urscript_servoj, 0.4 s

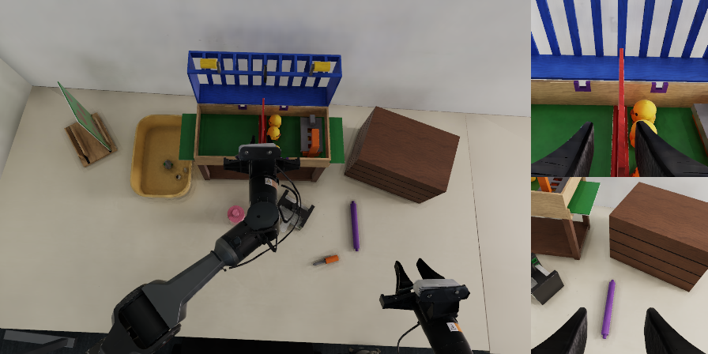R joints -47 45 -40 51 62 -69, 236 -319 274, 81 13 -57, 16 -99 -1, 40. L joints -48 122 -104 68 50 -85, 497 -3 253, 90 6 -42, 7 -100 0, 27. Camera 195 -3 1002, 28 -2 -96, 5 -100 3
servoj([-0.8230, 0.7931, -0.6989, 0.8942, 1.0786, -1.2068]) # right
rq_move(154) # right
servoj([-0.8303, 2.1278, -1.8199, 1.1850, 0.8674, -1.4865]) # left
rq_move(186) # left

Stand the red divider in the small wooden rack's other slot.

rq_move(152) # right
servoj([-0.8312, 2.1318, -1.7947, 1.2009, 0.8435, -1.5128]) # left
rq_move(184) # left
